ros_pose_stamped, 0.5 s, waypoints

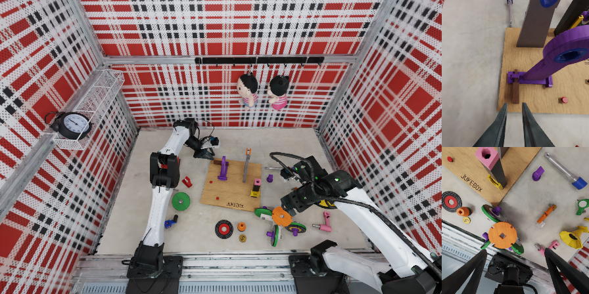R 186 -220 185, 24 12 -96, 50 -87 2, 93. L 479 97 82, -12 -69 -71, -99 17 -1, 25. Camera -126 56 880, 64 0 -77, -1 -100 0
right_pose: {position: {x: 0.1858, y: -0.2195, z: 0.1849}, orientation: {x: -0.957, y: -0.257, z: -0.131, w: 0.026}}
right_gripper: {position: 0.0926}
left_pose: {position: {x: 0.4793, y: 0.0972, z: 0.0818}, orientation: {x: 0.594, y: -0.709, z: 0.247, w: 0.289}}
left_gripper: {position: 0.0251}

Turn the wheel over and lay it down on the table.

right_pose: {position: {x: 0.1618, y: -0.2046, z: 0.1560}, orientation: {x: -0.930, y: -0.343, z: -0.126, w: 0.044}}
right_gripper: {position: 0.0935}
left_pose: {position: {x: 0.4783, y: 0.0969, z: 0.0762}, orientation: {x: 0.596, y: -0.706, z: 0.244, w: 0.296}}
left_gripper: {position: 0.0247}
